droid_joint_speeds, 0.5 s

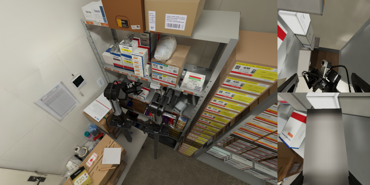R joints -17 83 30 -7 -36 -12, 305 -154 79, 56 45 -70, 21 -89 -40, 55. L joints 0 99 25 64 57 -88, 350 30 168, 55 -83 -10, 16 -1 99, 92. Camera -394 -204 1078, 58 21 -78, 21 -97 -11

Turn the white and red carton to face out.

[0.14, 0.04, -0.04, 0.36, -0.34, 0.84, 0.46, 0.00, 0.00, 0.00, 0.00, 0.00, 0.00, 0.00]
